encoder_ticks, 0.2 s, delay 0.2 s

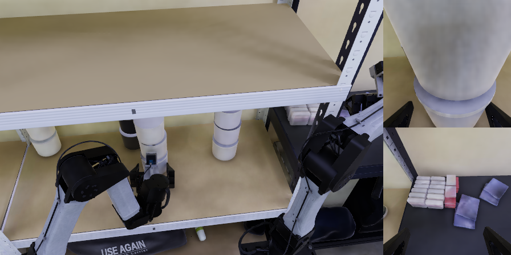R joints -64 92 94 -59 -49 -49, 276 -592 299, 84 0 -54, 0 -100 -1, 95. L joints -61 124 39 65 -57 -14, 324 26 42, 98 -3 -18, -4 -100 -6, 94. Camera -346 -19 880, 71 -9 -70, -13 -99 0
1315,3090,3122,1374,1487,1492,95,1358,3458,2497,2784,1399,1893,94

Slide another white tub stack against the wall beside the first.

1315,3090,3122,1374,1487,1492,95,1375,3468,2512,2817,1434,1905,95
